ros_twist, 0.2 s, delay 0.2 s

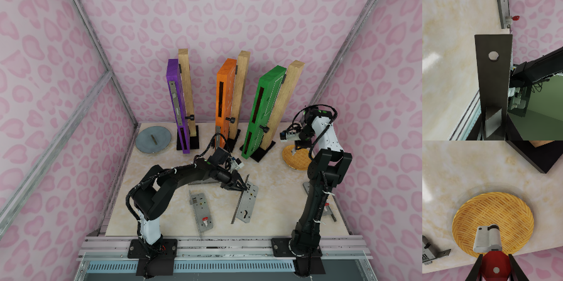R 452 -408 127, 10 -2 -100, 98 -17 10, 26. L 211 -88 137, -36 -83 -43, -17 -40 90, 20. Camera -111 59 883, 63 0 -78, -1 -100 0

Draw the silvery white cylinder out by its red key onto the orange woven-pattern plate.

right_twist: {linear: {x: -0.014, y: 0.006, z: -0.064}, angular: {x: 0.02, y: 0.06, z: 0.02}}
right_gripper: {position: 0.000}
left_twist: {linear: {x: 0.000, y: 0.000, z: 0.000}, angular: {x: 0.00, y: 0.00, z: 0.00}}
left_gripper: {position: 0.000}
